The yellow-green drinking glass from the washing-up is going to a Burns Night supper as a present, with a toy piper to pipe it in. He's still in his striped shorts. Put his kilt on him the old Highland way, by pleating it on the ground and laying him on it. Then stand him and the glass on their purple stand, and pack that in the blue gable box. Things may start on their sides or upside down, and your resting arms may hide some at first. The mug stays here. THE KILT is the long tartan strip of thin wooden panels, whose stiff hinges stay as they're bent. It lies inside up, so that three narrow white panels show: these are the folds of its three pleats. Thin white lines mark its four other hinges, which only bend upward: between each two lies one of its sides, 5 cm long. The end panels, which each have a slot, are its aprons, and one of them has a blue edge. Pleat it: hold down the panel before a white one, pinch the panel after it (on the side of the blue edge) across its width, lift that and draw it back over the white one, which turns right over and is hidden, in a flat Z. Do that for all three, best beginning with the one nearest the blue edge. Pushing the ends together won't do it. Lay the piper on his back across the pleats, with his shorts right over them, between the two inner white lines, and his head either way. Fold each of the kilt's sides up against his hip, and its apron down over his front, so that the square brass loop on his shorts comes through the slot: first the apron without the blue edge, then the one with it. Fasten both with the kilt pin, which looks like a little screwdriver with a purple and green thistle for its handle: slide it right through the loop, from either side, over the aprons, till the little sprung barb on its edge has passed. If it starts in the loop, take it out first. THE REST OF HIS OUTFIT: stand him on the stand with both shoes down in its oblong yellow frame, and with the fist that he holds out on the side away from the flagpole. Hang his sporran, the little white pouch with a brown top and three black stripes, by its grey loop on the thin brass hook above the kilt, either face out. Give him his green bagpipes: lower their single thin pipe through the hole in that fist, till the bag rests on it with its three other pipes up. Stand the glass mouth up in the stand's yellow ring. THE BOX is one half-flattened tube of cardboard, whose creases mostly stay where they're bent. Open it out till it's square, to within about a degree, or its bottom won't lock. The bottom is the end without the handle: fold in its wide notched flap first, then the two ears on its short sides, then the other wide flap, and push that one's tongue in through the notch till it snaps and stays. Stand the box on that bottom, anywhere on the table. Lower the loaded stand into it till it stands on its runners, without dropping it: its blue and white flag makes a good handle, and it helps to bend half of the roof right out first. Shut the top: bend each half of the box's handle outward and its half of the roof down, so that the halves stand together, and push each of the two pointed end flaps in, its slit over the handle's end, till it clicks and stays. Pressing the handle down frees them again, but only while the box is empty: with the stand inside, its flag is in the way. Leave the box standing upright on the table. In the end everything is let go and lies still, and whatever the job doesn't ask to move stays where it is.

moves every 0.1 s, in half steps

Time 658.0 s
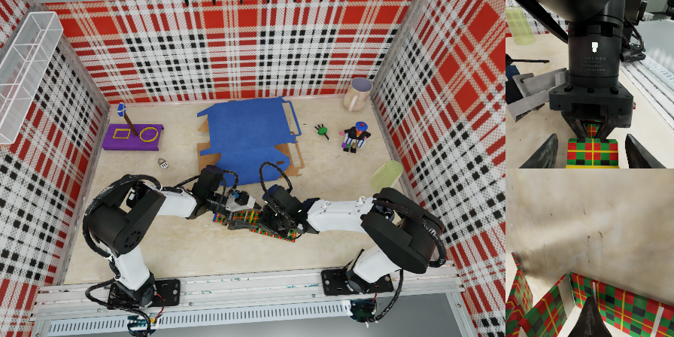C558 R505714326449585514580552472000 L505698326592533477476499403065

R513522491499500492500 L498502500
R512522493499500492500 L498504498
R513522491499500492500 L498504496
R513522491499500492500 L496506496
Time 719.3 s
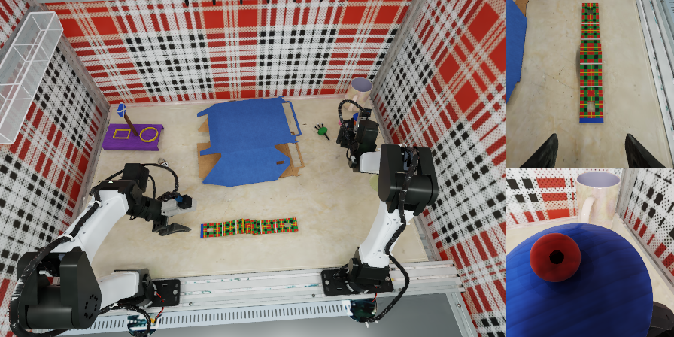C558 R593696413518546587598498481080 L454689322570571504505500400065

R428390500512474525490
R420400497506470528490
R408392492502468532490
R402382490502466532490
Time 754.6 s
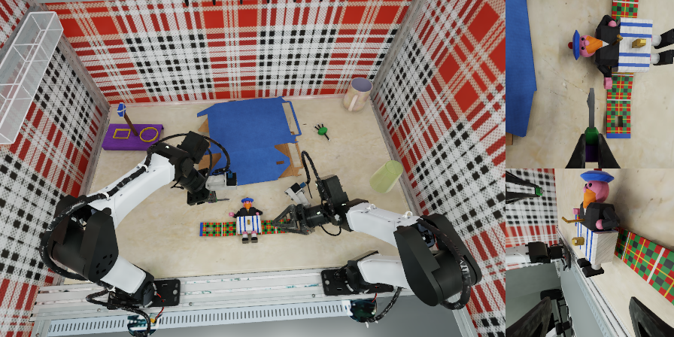C558 R518696319411544489542590514076 L469691339536593498509494401012

R500448528553484513500 L466562534496512498490
R498452530547488513500 L475554520496510498490
R498452534547488513500 L479566511494510498490
R500454534549486513500 L486576503496510498490
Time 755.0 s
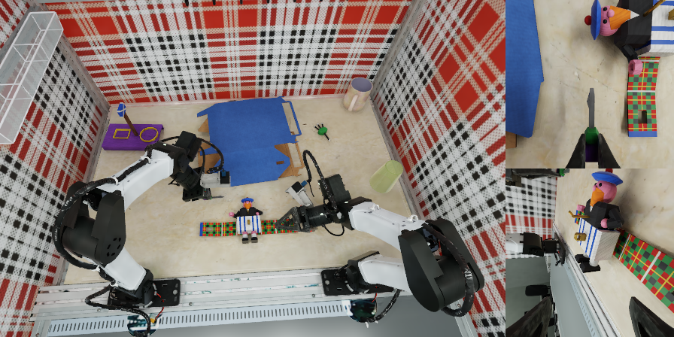C558 R520696319412546489542587527076 L464699344536593497507494400012

R502452534553484513500 L484590505494508498490
R498452534547486513500 L488574503494506498490
R498452528549480517500 L494552504498506496490
R497452524553476521500 L502536500500506496490
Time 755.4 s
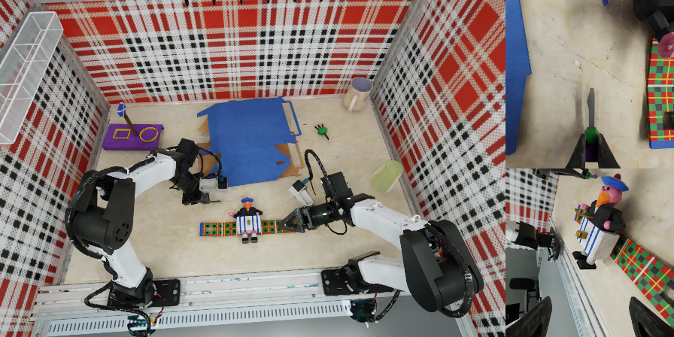C558 R522695319413547489539582542076 L462709345535593495505493400013

R500454526561472522500 L504534494498506496490
R502458526563470522500 L503540490496504498490
R504460528565470522500 L503532486494502498490
R506462528567470522500 L503522486494502498490
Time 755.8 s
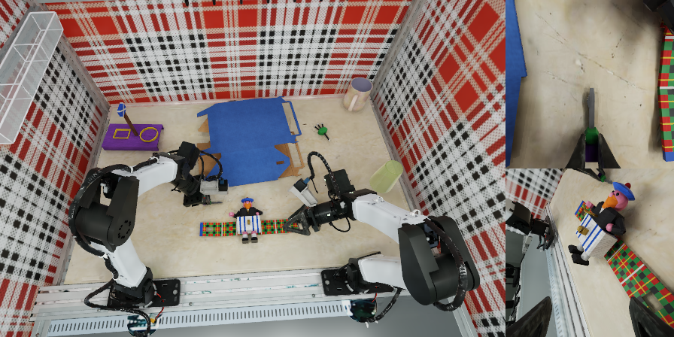C558 R525695320413549489532571562076 L462713346536593496504494400013

R510472531569470516500 L501512486492500500490
R514480535569472510500 L499510482488498501490
R512482535569472510500 L499510480488498501490
R510484535569472510500 L499510480488498501490
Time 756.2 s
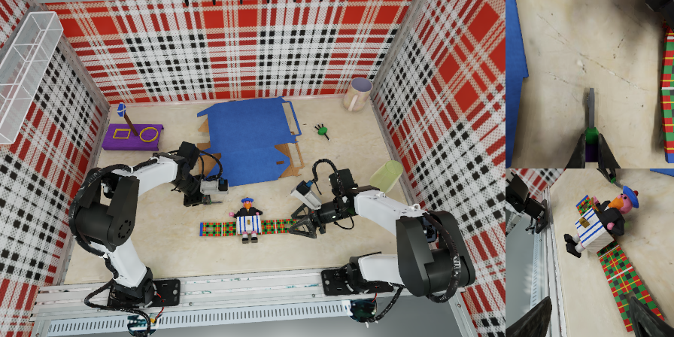C558 R529697321414550489522554581076 L462713346536593497504495400013

R512488535569470510500 L499510480488498501490
R514492539569470512500 L499510480488498501490
R514498539567470512500 L499510480488498501490
R512500537565472512500 L499510480488498501490
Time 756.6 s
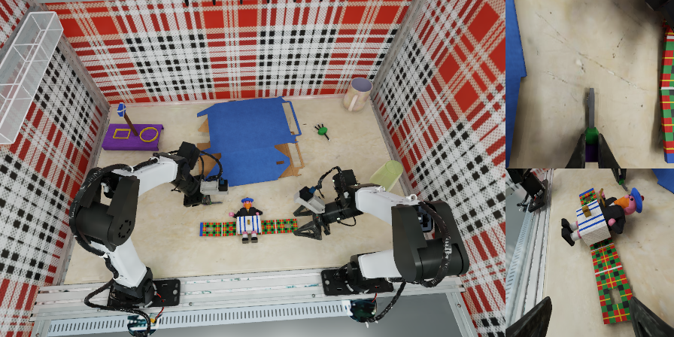C558 R532700322415552489509534594076 L462713346536593495505493400013

R506494534553478511500 L499508482490498501490
R502494534549482513500 L501504486492500500490
R500494534543484513500 L502502492
R500494534539488510500 L502502494
